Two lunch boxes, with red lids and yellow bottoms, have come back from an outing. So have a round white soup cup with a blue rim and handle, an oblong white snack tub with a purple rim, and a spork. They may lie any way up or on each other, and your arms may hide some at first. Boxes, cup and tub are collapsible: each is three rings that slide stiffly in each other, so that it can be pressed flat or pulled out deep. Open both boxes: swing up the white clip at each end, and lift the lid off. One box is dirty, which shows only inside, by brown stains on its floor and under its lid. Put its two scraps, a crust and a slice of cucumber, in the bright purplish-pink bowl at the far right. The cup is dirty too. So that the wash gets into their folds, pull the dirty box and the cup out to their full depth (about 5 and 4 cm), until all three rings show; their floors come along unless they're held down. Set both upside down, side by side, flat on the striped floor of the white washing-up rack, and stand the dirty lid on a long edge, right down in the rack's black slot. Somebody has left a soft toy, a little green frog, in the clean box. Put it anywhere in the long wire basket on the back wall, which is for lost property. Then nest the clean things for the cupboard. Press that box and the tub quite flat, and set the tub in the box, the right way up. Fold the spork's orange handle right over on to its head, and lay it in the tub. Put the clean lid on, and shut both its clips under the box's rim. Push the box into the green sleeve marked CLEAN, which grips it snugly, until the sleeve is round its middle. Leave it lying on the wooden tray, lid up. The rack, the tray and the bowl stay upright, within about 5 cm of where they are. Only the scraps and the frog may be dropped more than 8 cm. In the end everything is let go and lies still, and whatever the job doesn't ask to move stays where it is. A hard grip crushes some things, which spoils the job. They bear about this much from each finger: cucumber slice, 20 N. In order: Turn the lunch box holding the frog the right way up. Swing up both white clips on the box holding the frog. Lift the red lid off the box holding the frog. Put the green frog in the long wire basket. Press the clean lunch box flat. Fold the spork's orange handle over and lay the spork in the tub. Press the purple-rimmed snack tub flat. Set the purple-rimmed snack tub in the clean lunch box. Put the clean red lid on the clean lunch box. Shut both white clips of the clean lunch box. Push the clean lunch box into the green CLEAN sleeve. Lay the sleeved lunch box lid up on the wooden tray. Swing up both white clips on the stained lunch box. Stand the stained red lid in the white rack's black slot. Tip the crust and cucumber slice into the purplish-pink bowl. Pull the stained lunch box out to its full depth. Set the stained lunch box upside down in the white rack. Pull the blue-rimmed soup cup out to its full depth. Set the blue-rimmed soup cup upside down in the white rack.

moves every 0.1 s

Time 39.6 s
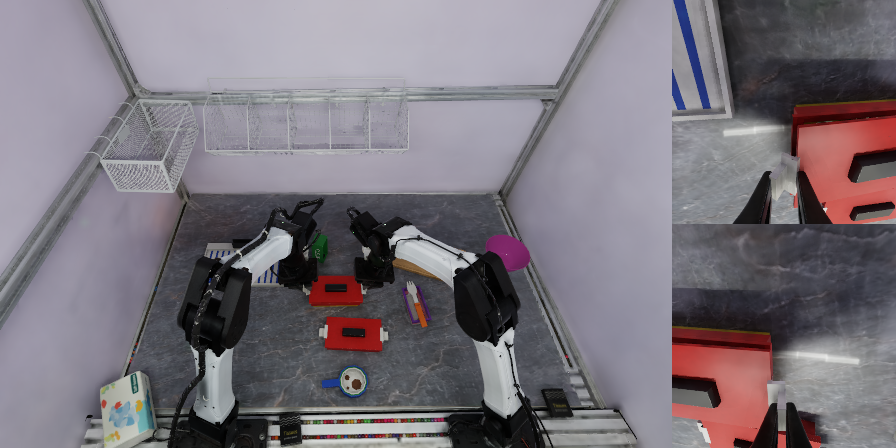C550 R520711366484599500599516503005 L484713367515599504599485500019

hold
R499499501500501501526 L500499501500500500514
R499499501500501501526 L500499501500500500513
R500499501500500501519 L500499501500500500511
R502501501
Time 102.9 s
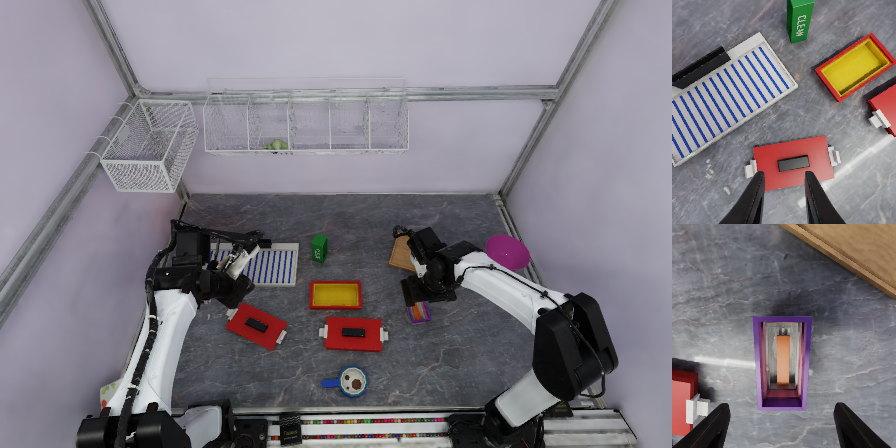C550 R556704354498599517599499516074 L452681354533580551582503443030

R497514507503502502500
R497514508503502502500
R497515507
R498514507501500501500
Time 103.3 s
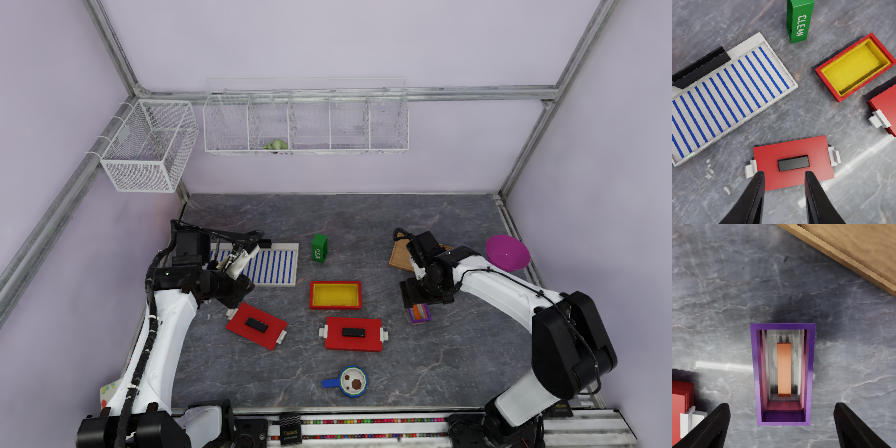C550 R555708355497598519599500515074 L452681354533580551582503443030

R499516505499500500500
R500513503
R500511503
R500510502
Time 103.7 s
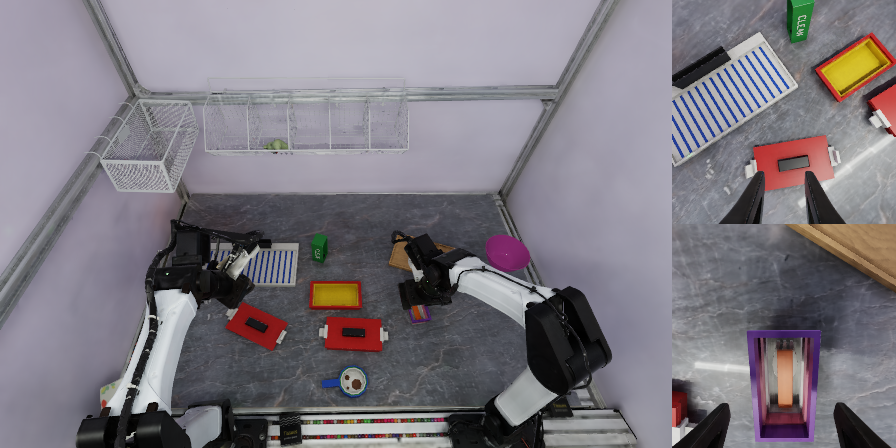C550 R555711355497598519599500515074 L452681354533580551582503443030

R500511502
R501513502
R501513502
R501510502
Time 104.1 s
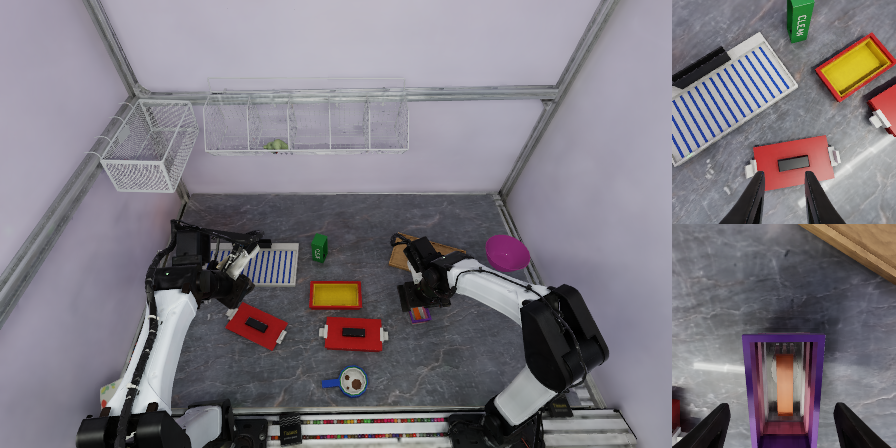C550 R555714355498598519599500515074 L452681354533580551582503443030

R500506502
R500504502
R501504502
R501504501
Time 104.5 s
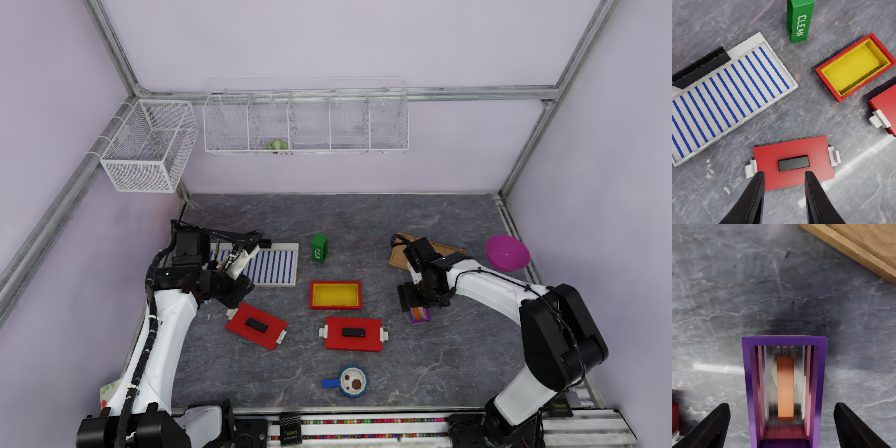C550 R555715356497598519599500515074 L452681354533580551582503443030

R501504501
R501503500
hold
hold
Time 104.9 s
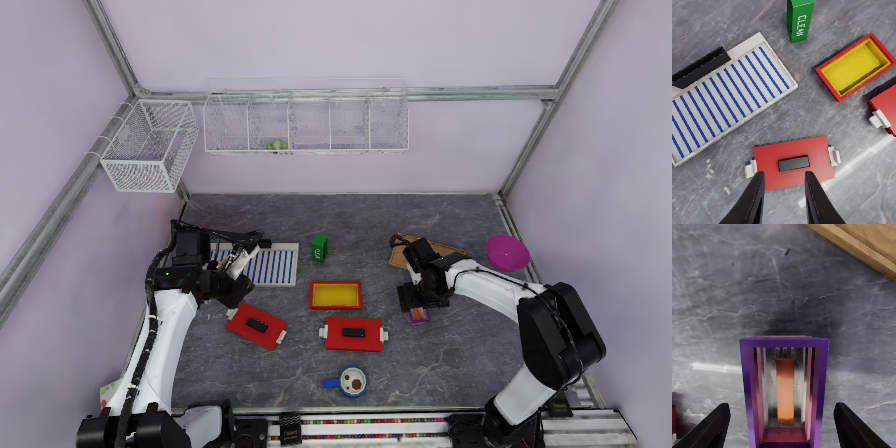C550 R555715356498598519599499515074 L452681354533580551582503443030

hold
R500500501499500500492
R500500500499500500492
R500500501499500500484
R500498501500500500484
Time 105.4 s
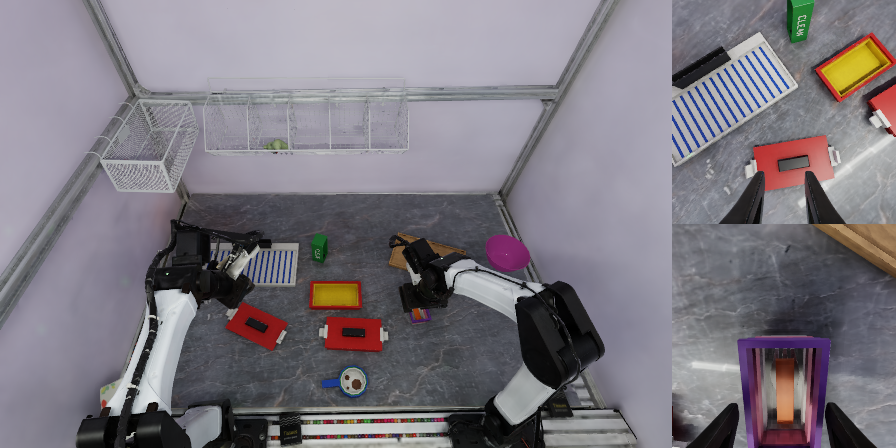C550 R555716355498598518599499515058 L452681354533580551582503443030

R500498501500500500484
R499497501500500500484
R499498501500500500484
R499498501500500500492
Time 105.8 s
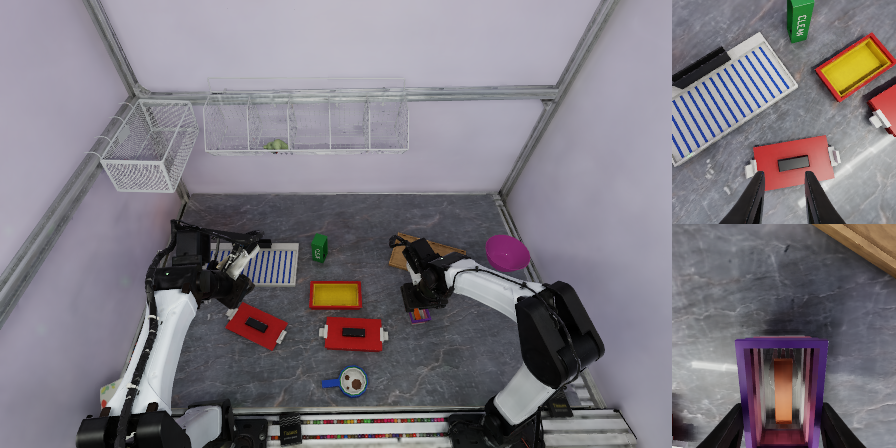C550 R555716355498598518599499515052 L452681354533580551582503443030

R499498501500500500492
R499498501500500500492
hold
hold
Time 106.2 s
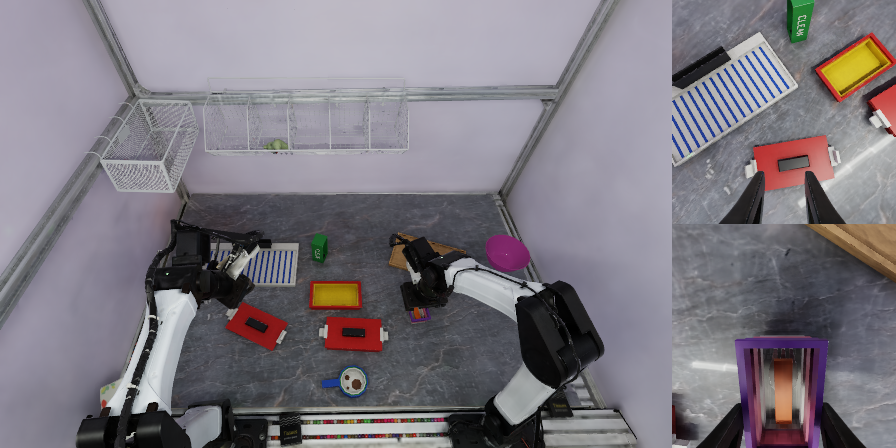C550 R555715356498598518599499515052 L452681354533580551582503443030

hold
hold
R499504501501500501490
R499508503
R498512503
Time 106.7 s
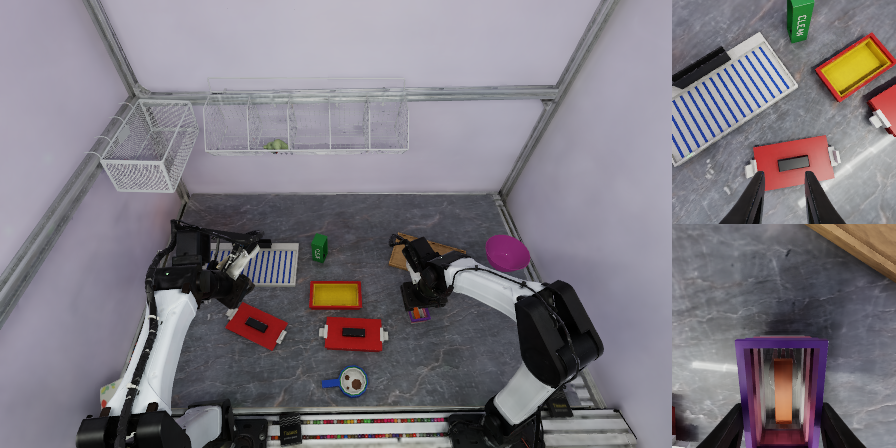C550 R555716356498598518599499515052 L452681354533580551582503443030

R499514502
R500513500
R500515499
R500517499
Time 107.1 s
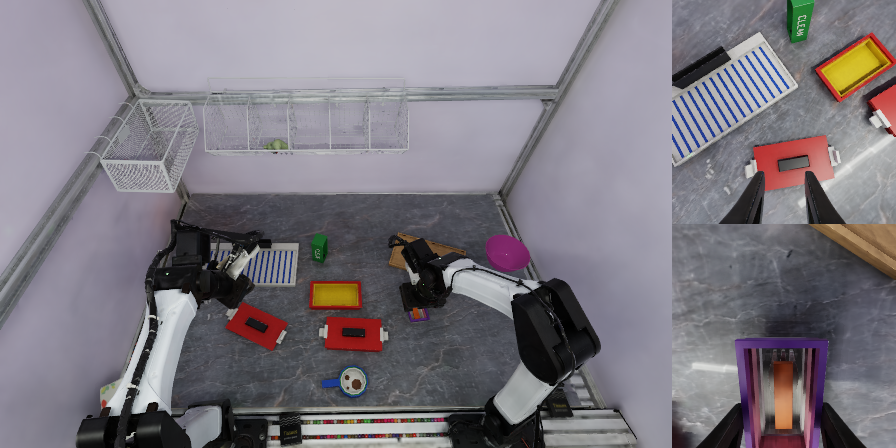C550 R555718356498598518599499515052 L452681354533580551582503443030

R501518498
R501516498
R501513498
R501510497499500500490
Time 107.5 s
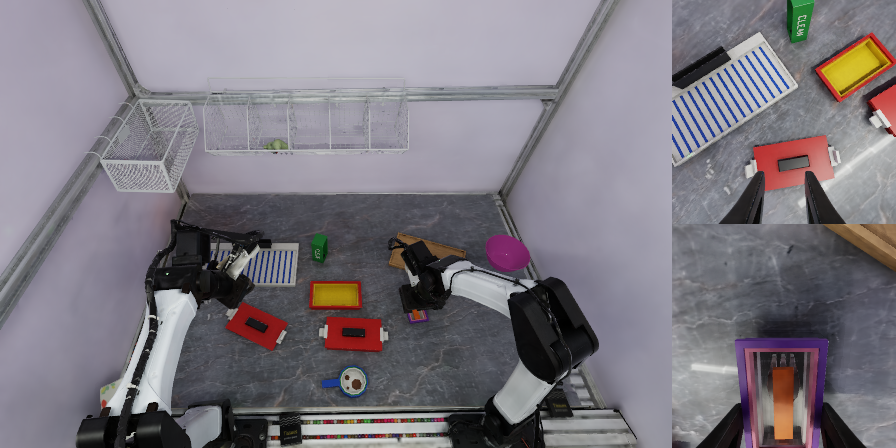C550 R555720356498598518599499515052 L452681354533580551582503443030

R501510497
R501509497
R501509497
R501508497
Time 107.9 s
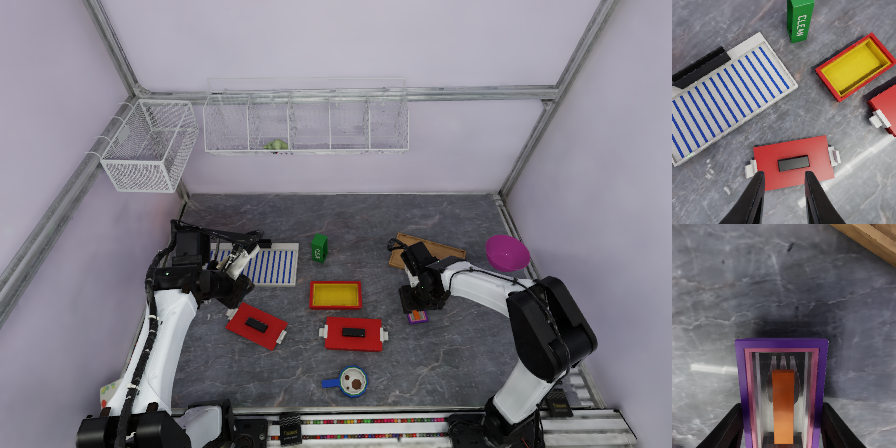C550 R555721356498598518599499515052 L452681354533580551582503443030

R501506497
R501504497
R501502497
R501501497
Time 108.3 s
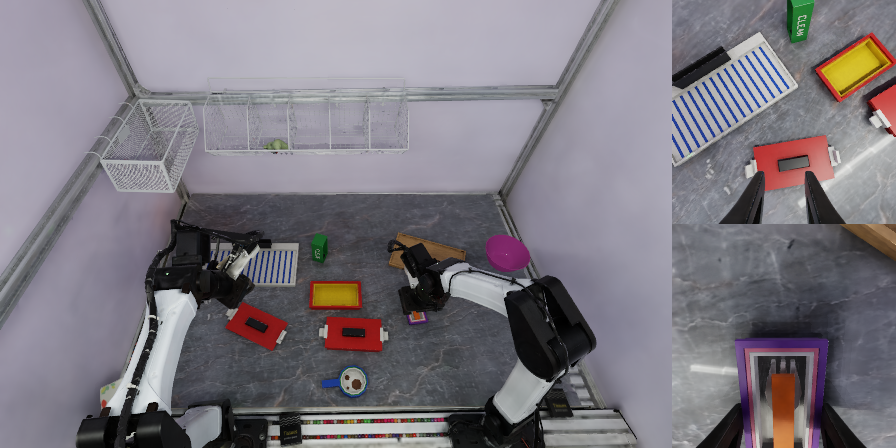C550 R555722356498598519599500515052 L452681354533580551582503443030

R501501497
R501501497
R501501497
R501501497
R502484493497499499490
R502468489495498498490
R485458495497485498490
R467449505501472500490
R449452514505460502490
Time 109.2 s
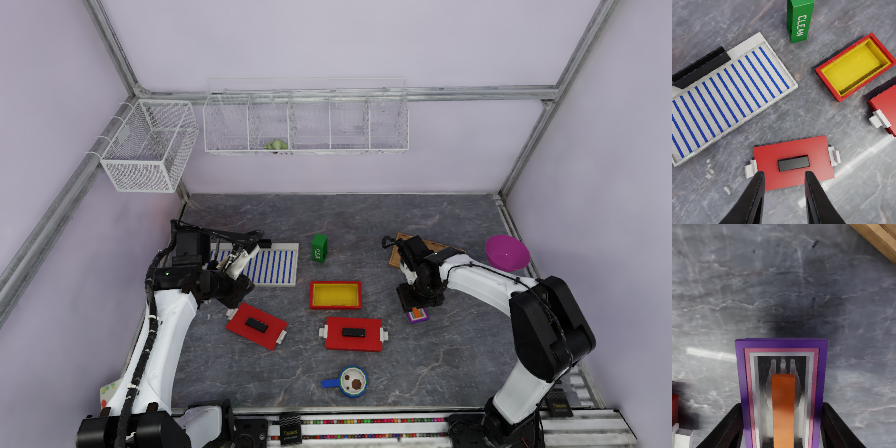C550 R551713355497599513596499529052 L452681354533580551582503443030

R440462513504454503490
R440477509502452501490
R442484508501451500490
R441486508501450500490
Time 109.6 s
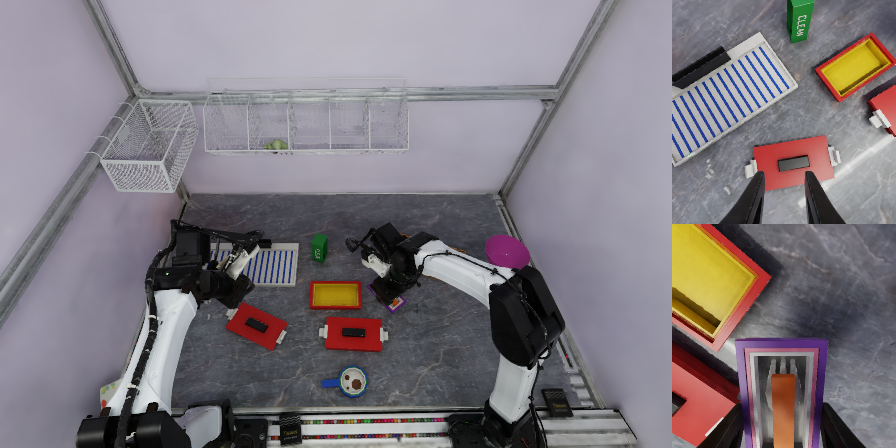C550 R533709358490599510573501568052 L452681354533580551582503443030

R439486509502450501490
R439490509502451502490
R440493508502452502490
R440499508503453502490
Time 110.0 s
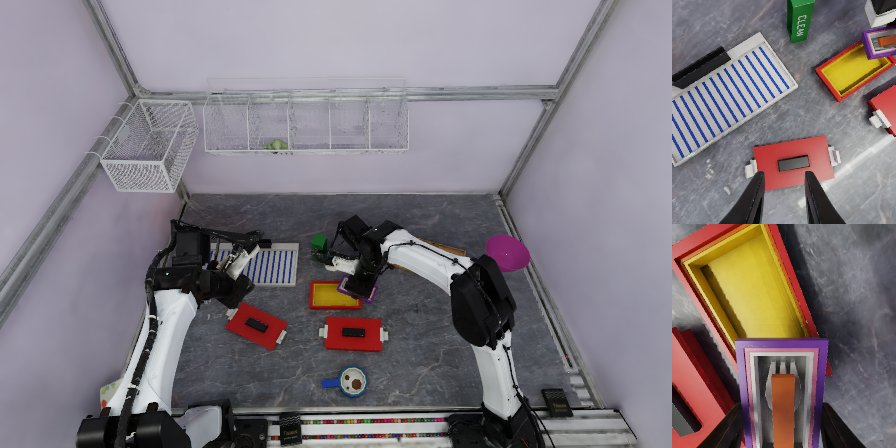C550 R515711363485599504534501594052 L452681354533580551582503443030

R439502508503453503490
R458498502502466502490
R478492498501479502490
R495486493501489501490
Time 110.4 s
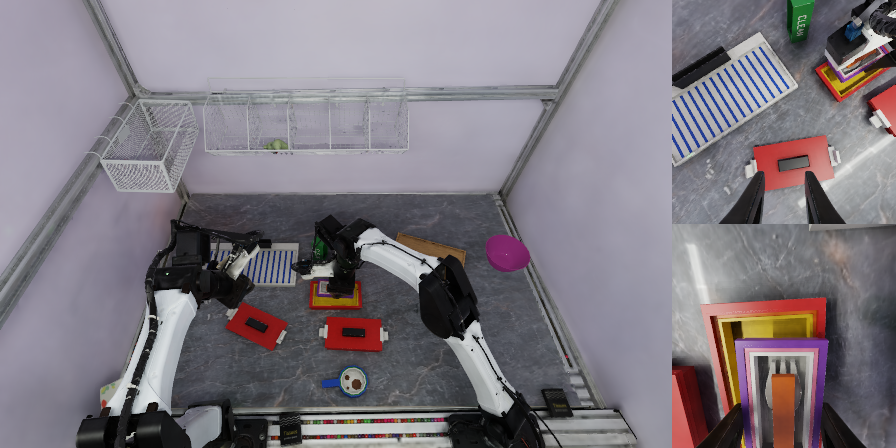C550 R503715365483599500504501600052 L452681354533580551582503443030

R497483496501494502490
R496482499502496502490
R495482500502498502490
R495483501502499503490
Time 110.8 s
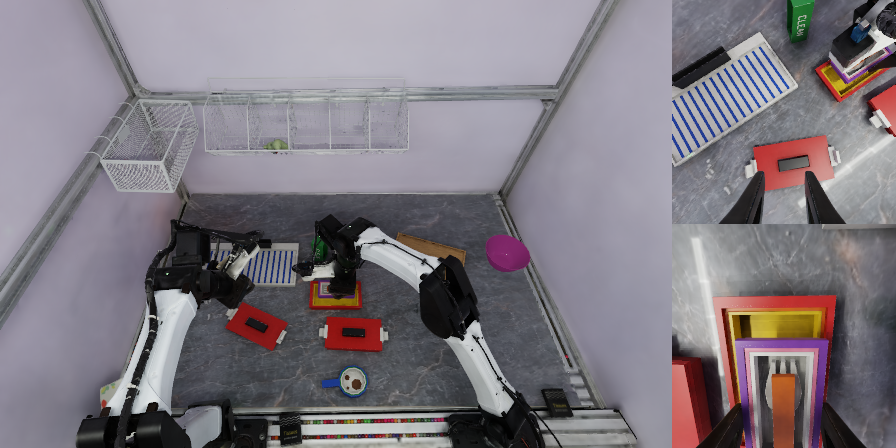C550 R503714365483599499500501600052 L452681354533580551582503443030

R495486501502499502490
R497491499
R497491499
R498494500
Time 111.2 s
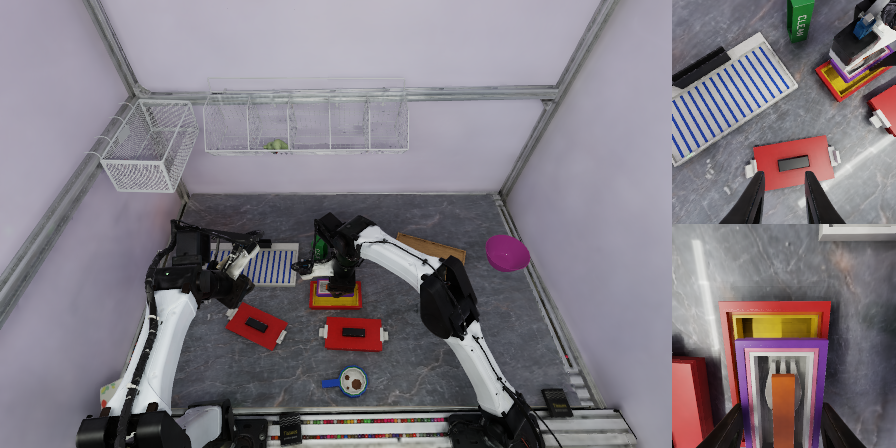C550 R503712365483599499499501600052 L452681354533580551582503443030

R499494500
R500495501
R500496501
R500498501
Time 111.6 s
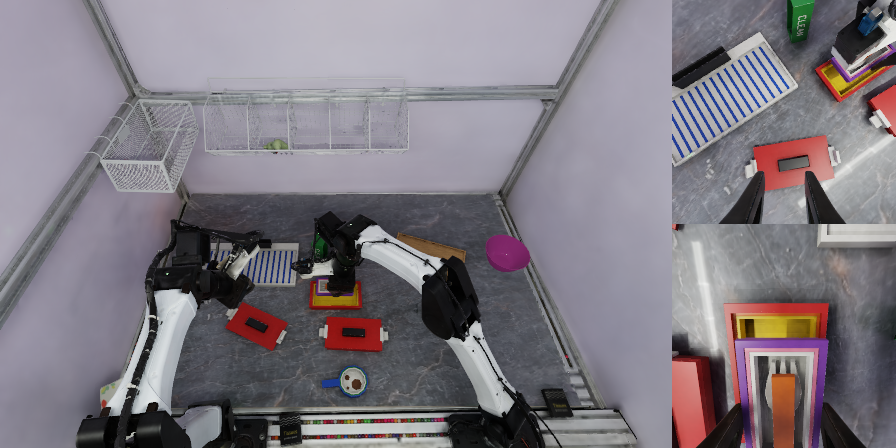C550 R502711365482598500499500600052 L452681354533580551582503443030

hold
R501502500
R501502500
R501502500
R501502500
R501502500
R501502500
R501502500
R501502500
R501502500
R500508500501500500490
R500513500
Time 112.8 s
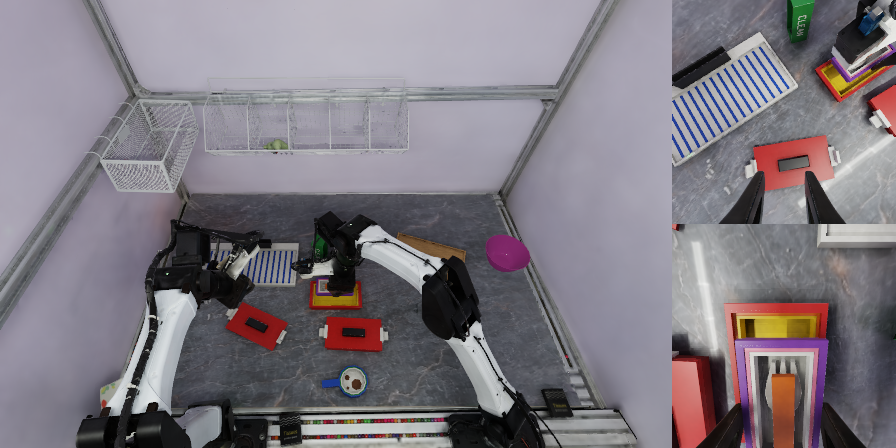C550 R503712364482598500499500600052 L452681354533580551582503443030

R500516501
R497513503503500500490
R495510505504500501490
R497511503503500500490
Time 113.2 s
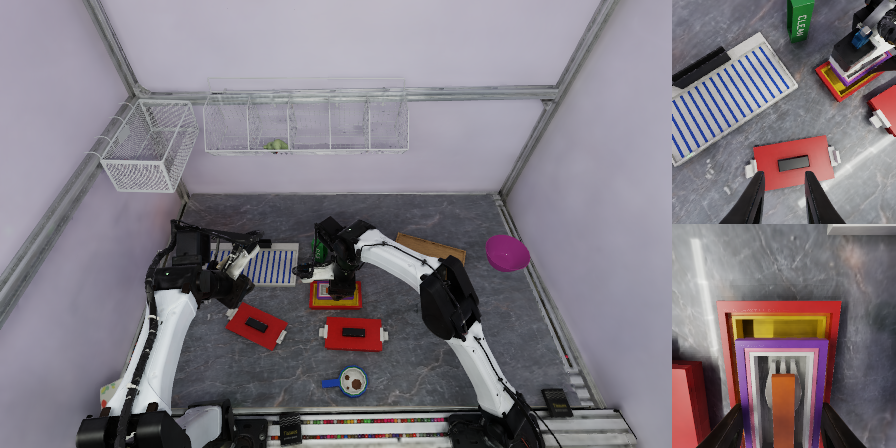C550 R503715364483598500499500600052 L452681354533580551582503443030

R499511502
R500511501
R500509502
R499505502501500500490
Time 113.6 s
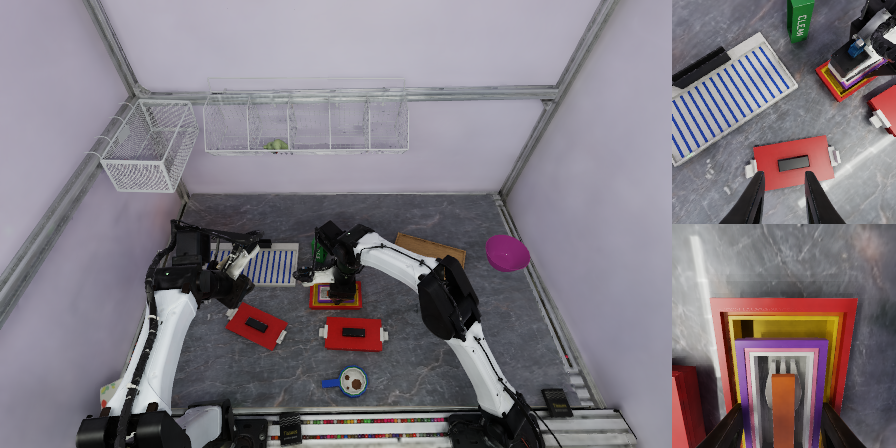C550 R503718363483599499499501600052 L452681354533580551582503443030

R498501503
R499501502
R499501502
R499501502502500500514
R499501502502500500505
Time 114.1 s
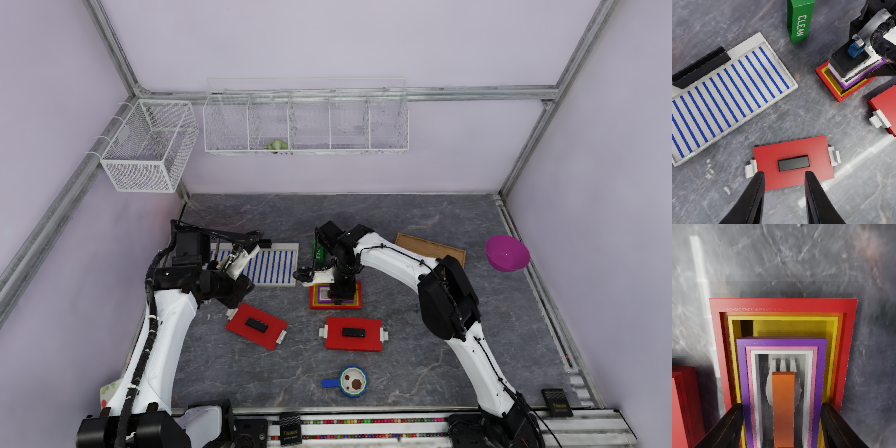C550 R503718363483599499499500600058 L452681354533580551582503443030

R499501502
R499501502
hold
hold
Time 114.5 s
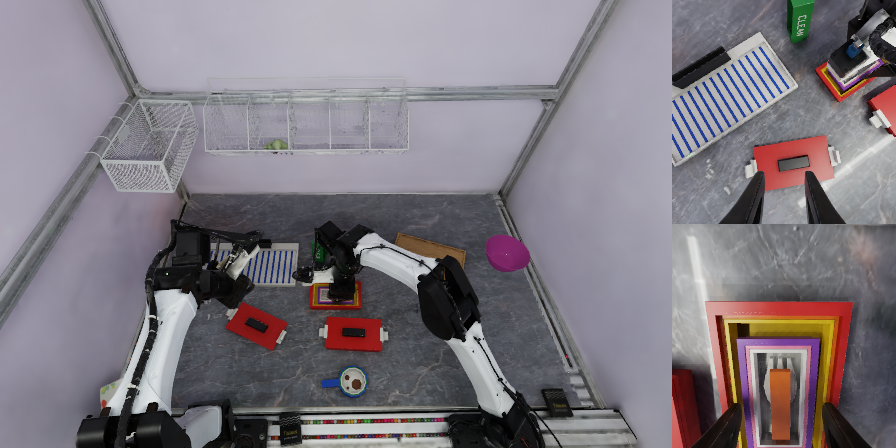C550 R503718364483599501498499600057 L452681354533580551582503443030

hold
hold
hold
hold
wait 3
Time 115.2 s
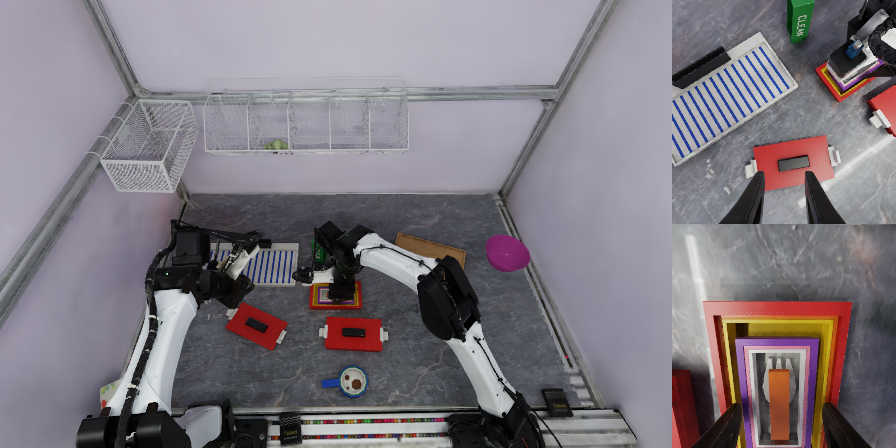C550 R503719364483599501498499600057 L452681354533580551582503443030

R504481498499501499500 L496521491486494508540
R508461497 L492542482473488515540
R514453500501505502500 L493557478464485520530
R519451503504508507500 L494559478461485522510
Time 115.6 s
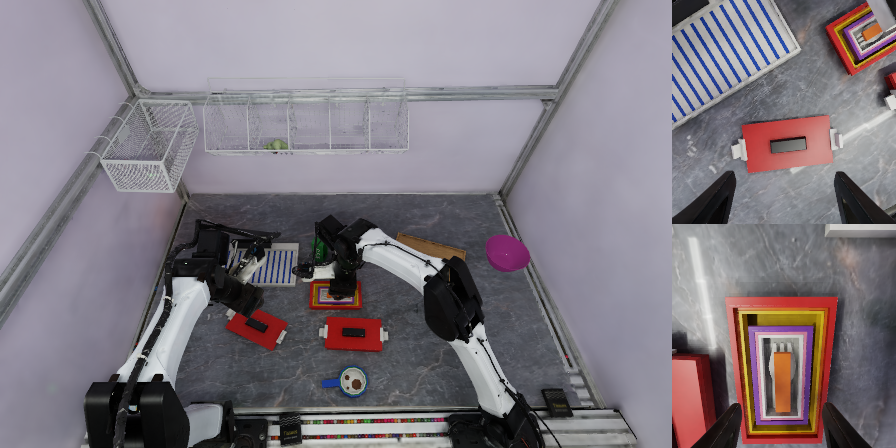C550 R504710363482598502500497600057 L451694349519593531585499448075

R533462501504513508500 L493551484468487520505
R544477500503517509500 L494544489475489517500
R554484501503522510500 L494534492485492512500
R556483500504524512500 L496528493492495507500
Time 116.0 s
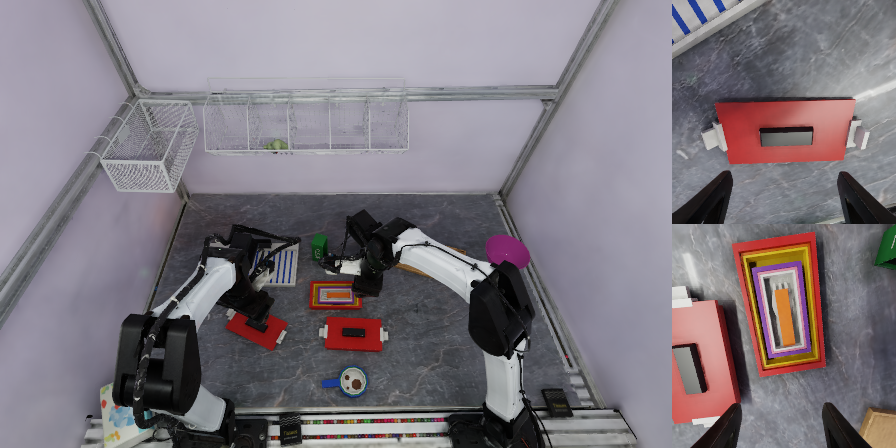C550 R521701359479597509517495598057 L450709347504600508589500455078

R557478500505525514500 L497516495497497504500
R557475500506525516500 L498511494497498503500
R557476499506525516500 L499506495497499502500
R558478497505524515500 L500505494497499502500
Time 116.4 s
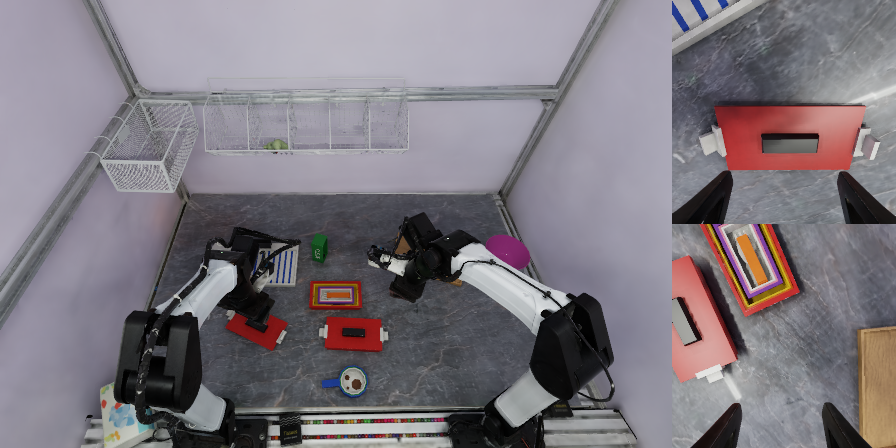C550 R543693356472593522544492589057 L450711347503600509590502457078

R557478497505523515500 L500505493496500502500
R557479496504523515500 L500505492495500502500
R557479496505523514500 L500504492496500502500
R557480496505522514500 L500503493496500501500
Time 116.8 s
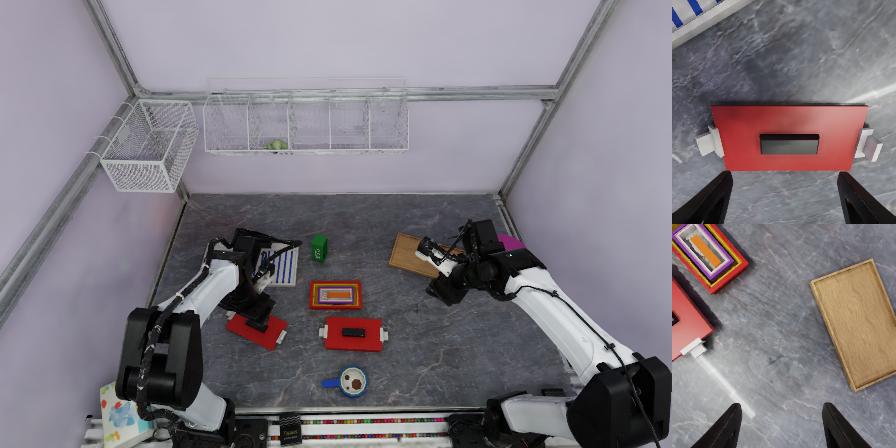C550 R564685354469587538568492573057 L450712346501600507590502457078

R551483497504519512500 L499501494
R544486497502516511500 L499500496
R522494498500508508500 L500500498
R506500499499502506500
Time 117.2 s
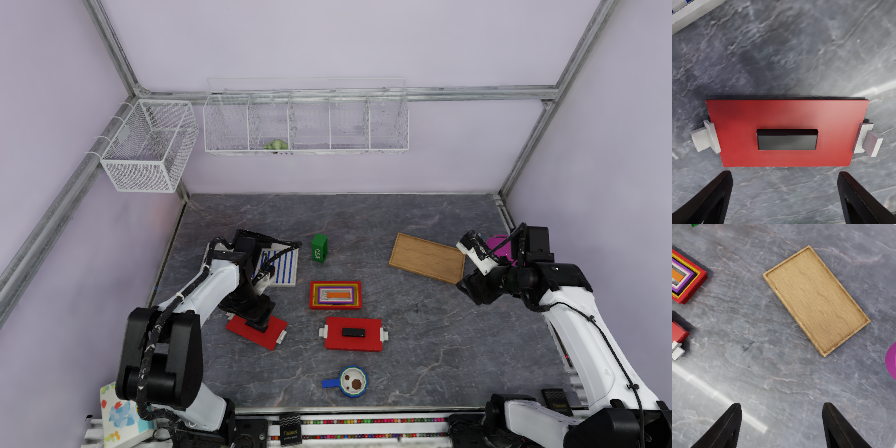C550 R579679353472583549582494557057 L450712345501600505590501457078

R496504500498498505500
R495504501498497504500
R496503502498497504500
R496503502499498503500
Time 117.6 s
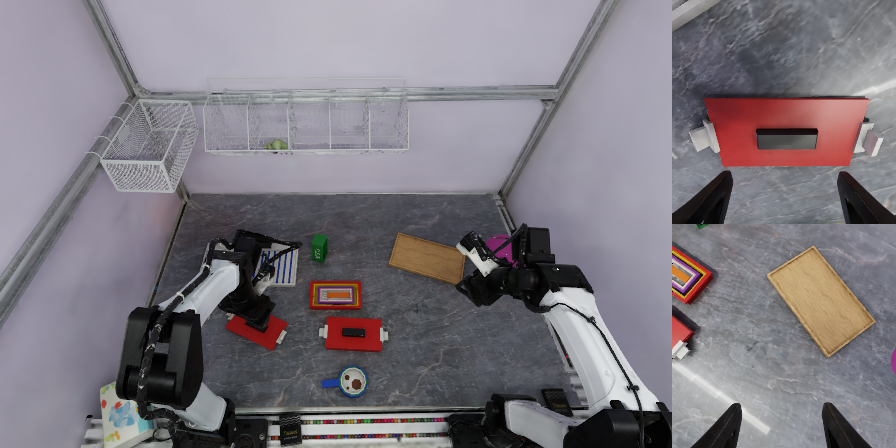C550 R578680352469582548581496558057 L450712345501600505590501457078

R497503503499498502500
R498502503
R499501503
R500500502
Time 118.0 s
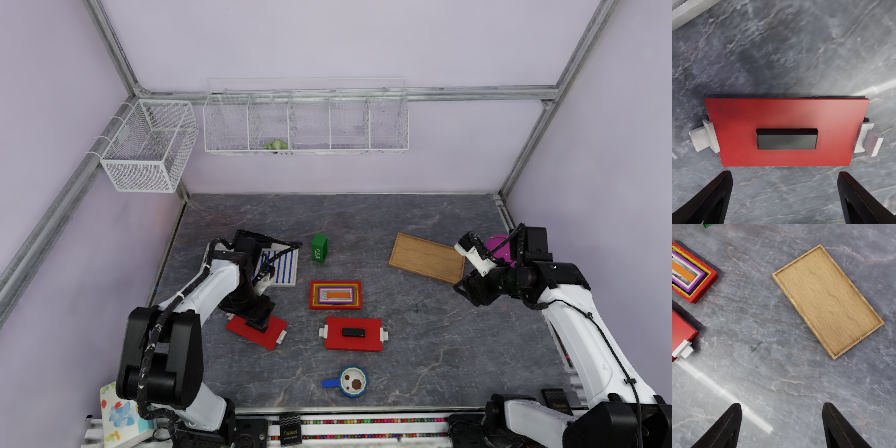C550 R577681353467583546581499559057 L450712345501600505590501457078

R501498502
R501498502
R501498502
R501498502
R501498502
R501498502
R501498502
R501498501
R501499501
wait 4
L501508503502500501500
L501515504503501502500
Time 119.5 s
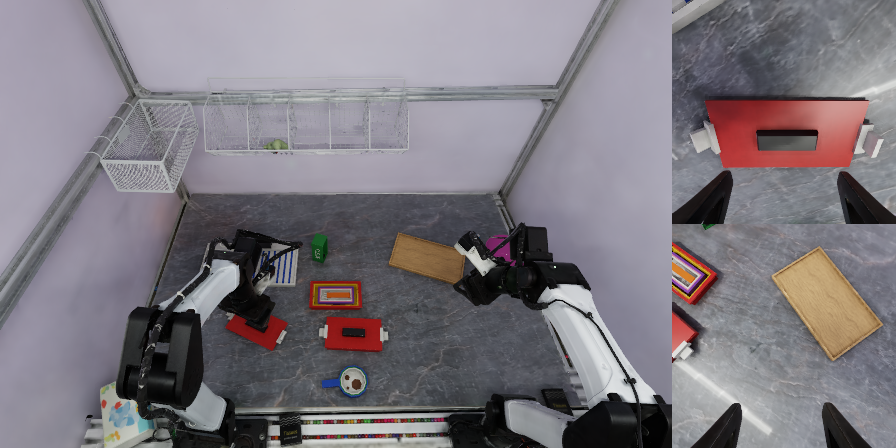C550 R577680353467582547580498559057 L450713346501600506590502457078

L502516503503501502500
L500518499
L499517498500499501500
L499517497
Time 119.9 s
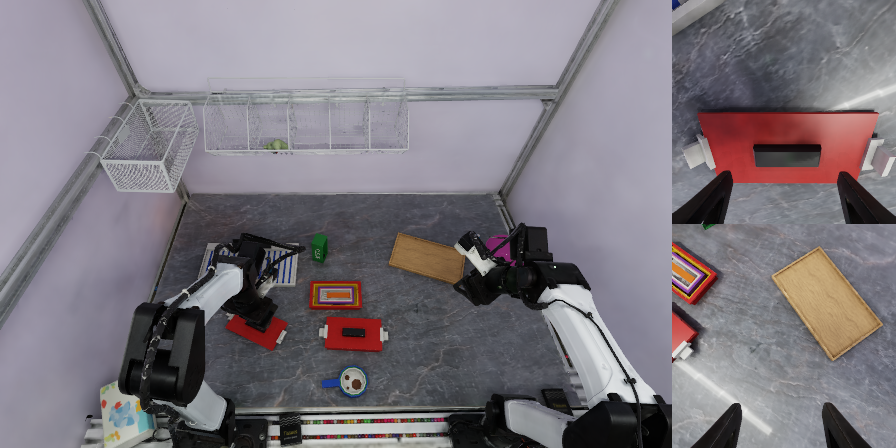C550 R577680353467582547581498559057 L450717346500600507590503456078

L499513496
L499512496
L499511496
L498513495499500501500
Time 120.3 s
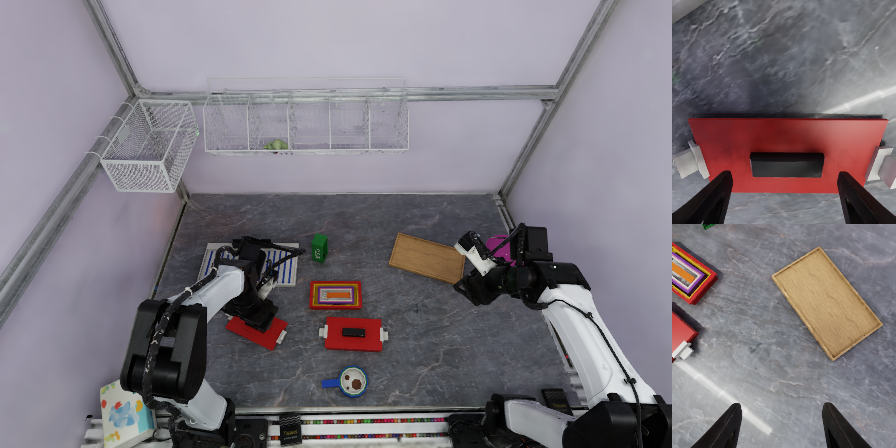C550 R577680353467582547581498559057 L450719346500600507590504456078

L498514495
L499513495
L499510495
L499507496
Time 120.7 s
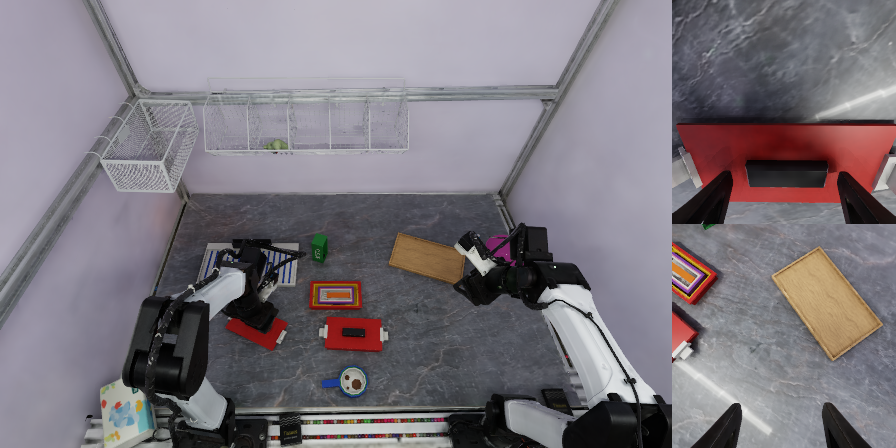C550 R577680353467582547581498559057 L450722346499600507590504456078

L499505496
L499505496
L499505495
L499505495
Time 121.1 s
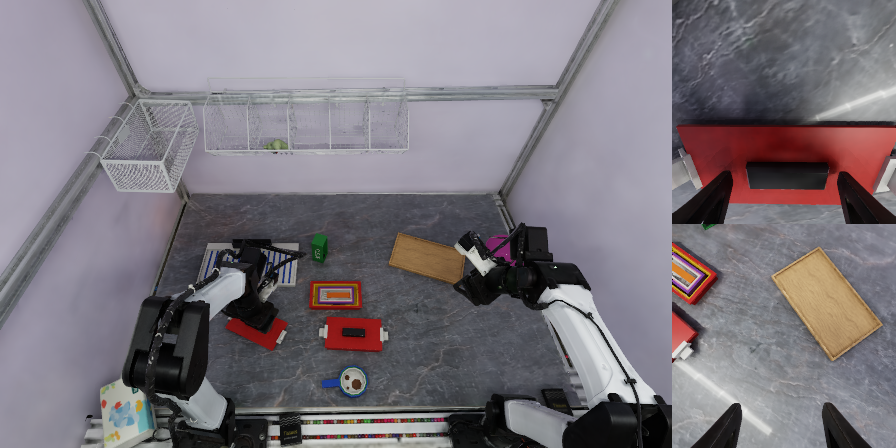C550 R577680353467582547581498559057 L450722346499600507590504456078

L499504495
L499503497
hold
hold
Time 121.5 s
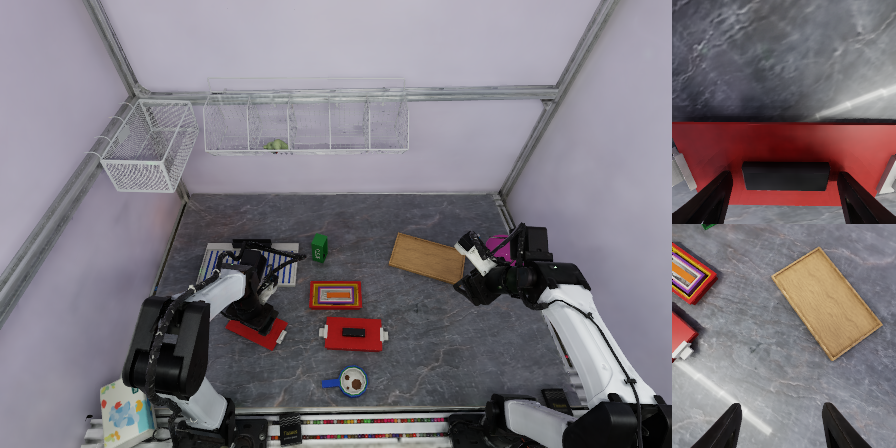C550 R577680353467582547581498559057 L450723345499600506590504456078

hold
hold
L500500499499500500494
L500500499499500500494
L500500500499500500488
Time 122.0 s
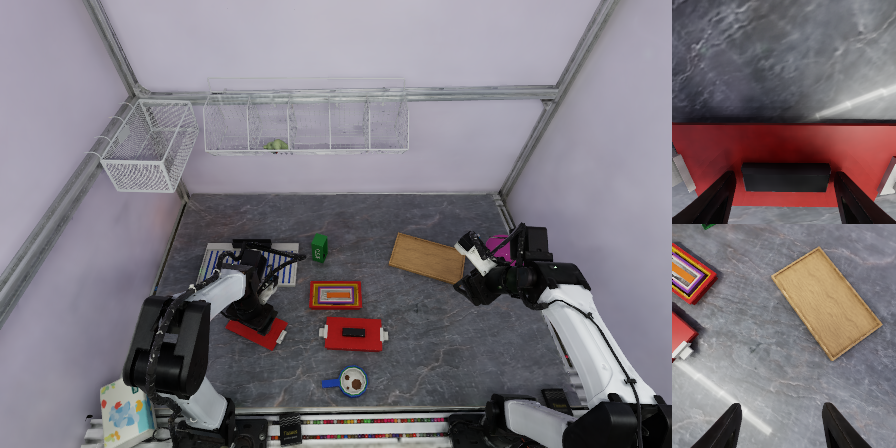C550 R577680353467582547581498559057 L450723345499600506590504456071

L500499500500500500488
L500499500500500500488
L500499500500500500488
L500499500500500500488
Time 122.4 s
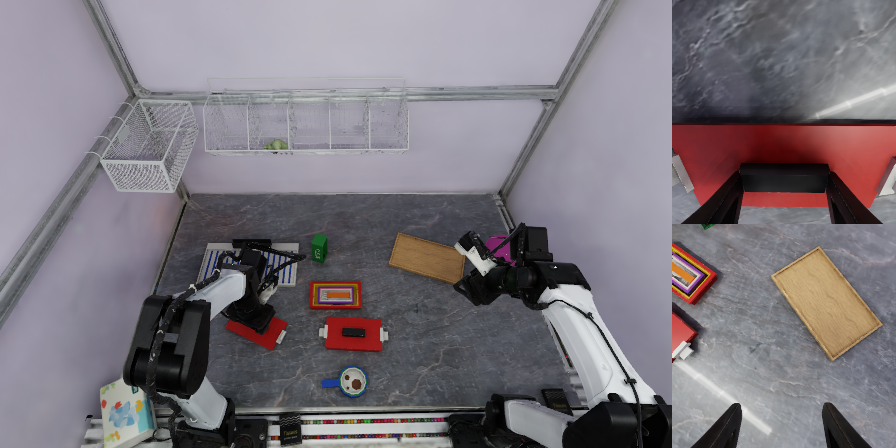C550 R577680353468582547581498559057 L450723345499600506590504456060

L500499500500500500494
L500499500500500500494
L500499500500500500494
L500499500500500500504
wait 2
L503482497498498500500
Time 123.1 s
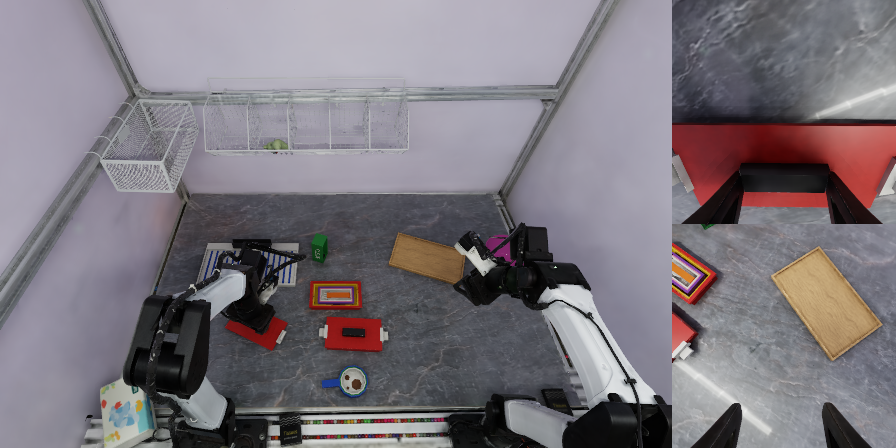C550 R577680353468582547581498559057 L450723344498600505590504456060

L506465494496496500500
L525455505498491499500
L541453516502486498500
L555461521502483498500
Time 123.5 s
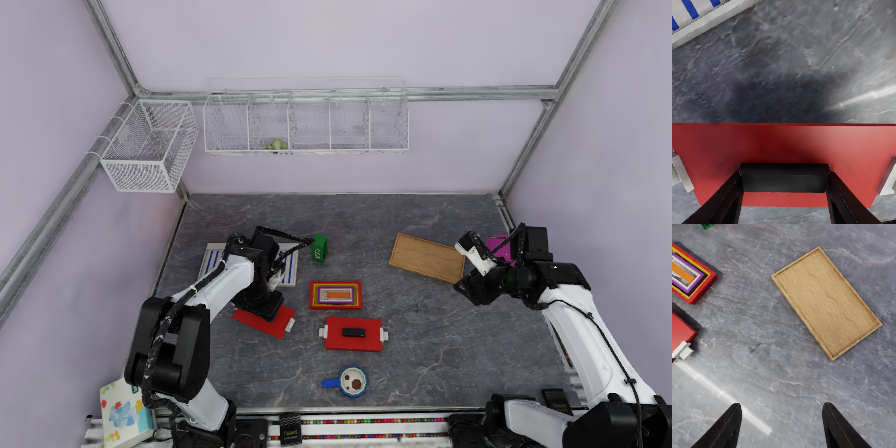C550 R577680353468582547581498559057 L459710349498600506592504461060

L559471521500480498500
L560482521498478498500
L560486522499477498500
L562489524500477497500
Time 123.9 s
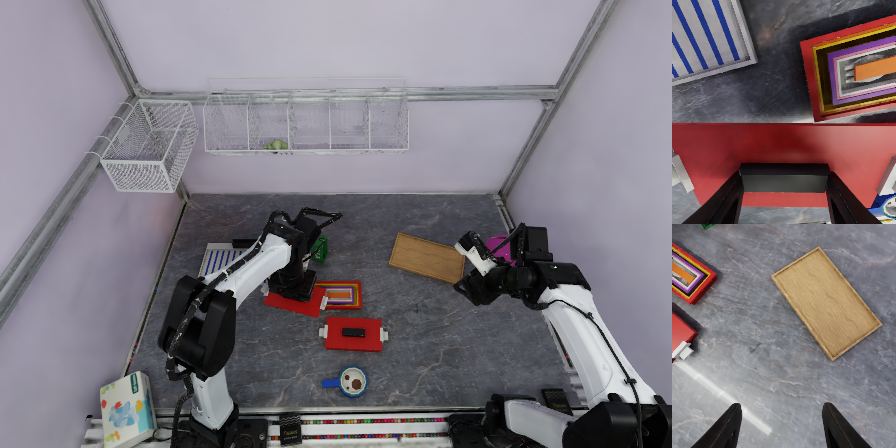C550 R577680353468582547581498559057 L480704357499600507597503475060

L563492526501477497500
L562502527501479496500
L561510527501480496500
L539522517500486497500
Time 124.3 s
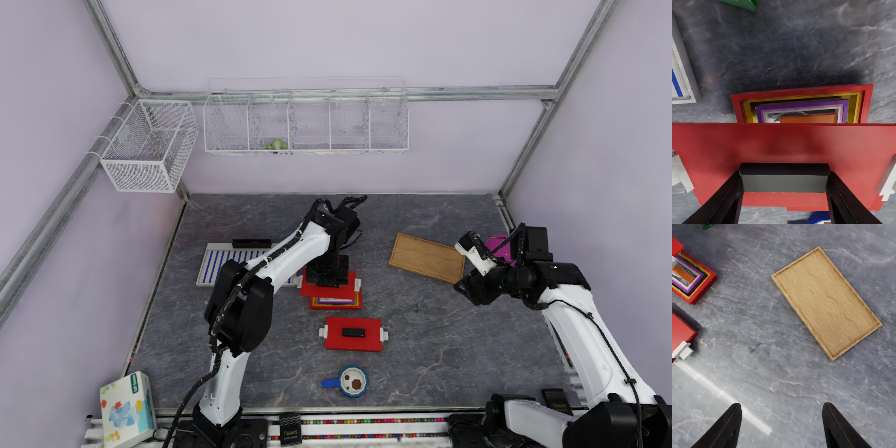C550 R577680353468582547581498559057 L501705367500600509600501491060

L520529508500491498500
L505521502500494499500
L502511504501496498500
L503504506502497498500
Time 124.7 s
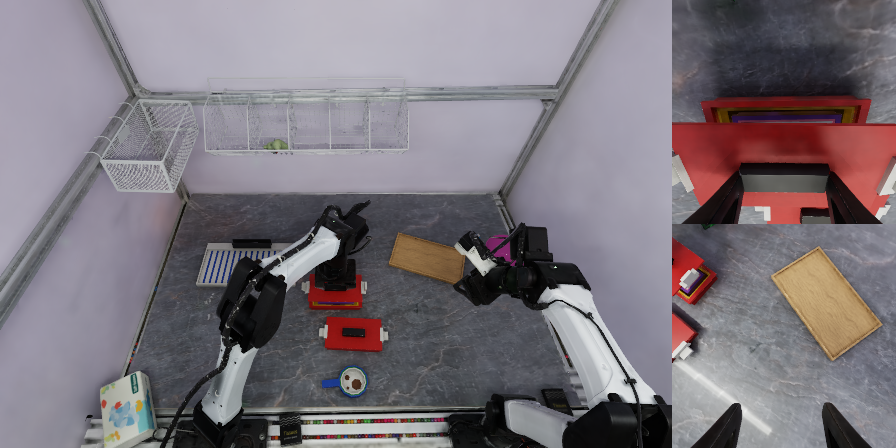C550 R577680353468582547581498559057 L504710366500600508600501496060

L502504505
L502504504
L501504504
L501504503
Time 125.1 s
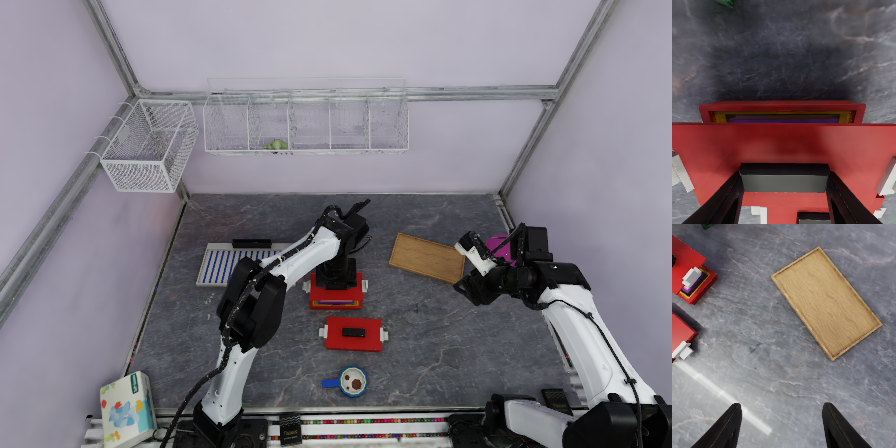C550 R577680353468582547581498559057 L504710367500600510600500497060

L500503502
L499503501
hold
hold
